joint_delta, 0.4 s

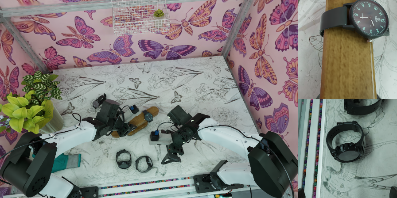R joints 35 76 39 -40 -41 -47, 129 -79 90, -24 63 -74, 96 3 -28, 92. L joints -35 92 45 -5 19 23, 286 42 71, 29 -59 -75, -90 -44 0, 49. Camera -87 -17 865, 54 -4 -84, -10 -99 -2

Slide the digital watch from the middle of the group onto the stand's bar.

R544500472581517422501 L500500500500500500496
